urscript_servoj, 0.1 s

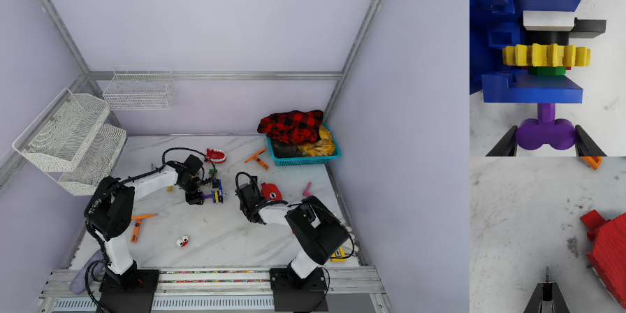R joints 37 93 36 2 25 32, 321 -155 32, 66 -4 -75, -6 -100 0, 9. L joints -31 109 75 -46 12 48, 315 76 54, 4 -26 -96, -98 -18 1, 54. Camera -105 -70 883, 62 -1 -79, -1 -100 1
servoj([0.6384, 1.6278, 0.6338, 0.0378, 0.4382, 0.5599]) # right
rq_move(230) # right
servoj([-0.5333, 1.9051, 1.3124, -0.8053, 0.2022, 0.8398]) # left
rq_move(104) # left

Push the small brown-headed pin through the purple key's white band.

servoj([0.6194, 1.6190, 0.8169, -0.2543, 0.3075, 0.7294]) # right
rq_move(255) # right
servoj([-0.6237, 1.8036, 1.1688, -0.7164, 0.1470, 0.5681]) # left
rq_move(217) # left
